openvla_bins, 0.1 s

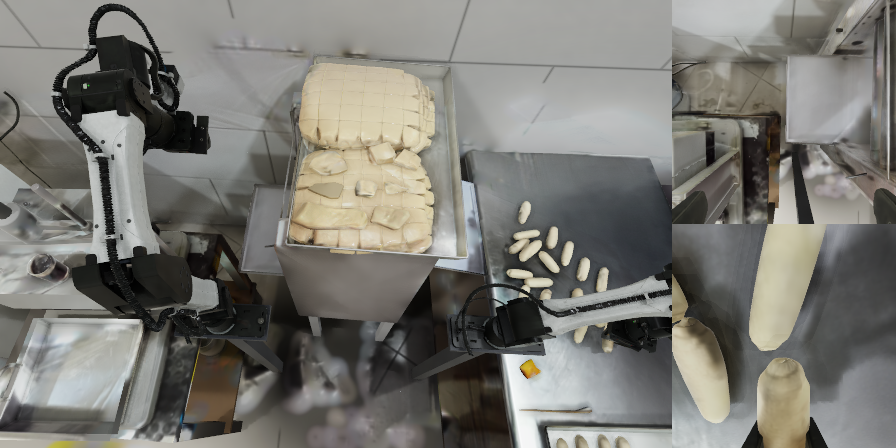R 720 297 970, -2 45 89, 89 41 -19, 20. L -298 -159 714, 0 1 100, 100 4 0, 94. Camera 1047, 0 -46 -89

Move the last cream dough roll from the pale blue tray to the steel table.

128 129 130 128 128 128 53 128 128 128 128 128 128 255
